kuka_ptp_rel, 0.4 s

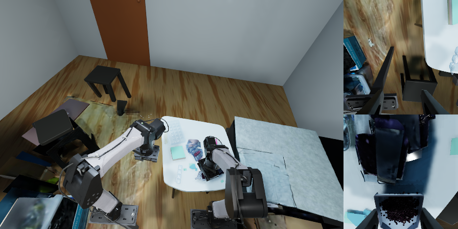R joints 4 82 42 -50 0 69, 205 -208 30, -2 0 -100, -91 -42 1, 54. L joints -34 87 74 -77 1 -29, 214 90 151, -1 1 -100, -9 -100 0, 54. Camera -122 -19 881, 65 1 -76, 5 -100 3

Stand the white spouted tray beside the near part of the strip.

R: PTP_REL {A1 -0.04, A2 0.07, A3 -0.07, A4 0.15, A5 0.00, A6 -0.04}
R: GRIP(50.5)
L: GRIP(54.6)
